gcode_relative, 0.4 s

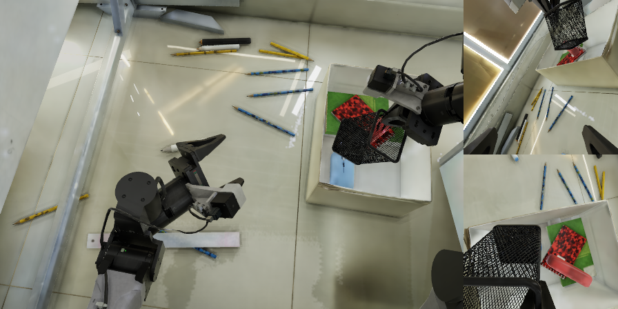R 426 -201 249, 23 39 -89, 94 -34 9, 4. L 331 83 235, 67 -73 -17, -58 -37 -73, 91. Camera 105 64 845, 37 2 -93, 6 -100 0

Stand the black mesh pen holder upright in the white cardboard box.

T1 G91 G1 X-3.1 Y-21.2 Z-15.2 A-7.7 B0.9 C3.3 S0.0
T2 G91 G1 X0.0 Y0.0 Z0.0 A0.0 B0.0 C0.0 S91.9
